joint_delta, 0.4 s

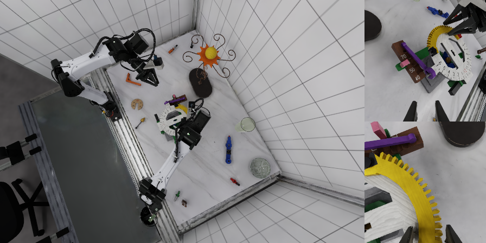R joints 29 116 111 -60 -18 -31, 401 -31 172, 20 45 -87, 90 -44 -2, 37. L joints 6 84 78 -62 50 25, 323 210 241, 31 -73 -61, -58 -65 48, 21. Camera 297 -149 976, 8 16 -98, 89 -45 0

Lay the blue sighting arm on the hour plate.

R474479546422495514505 L500500500500500500499
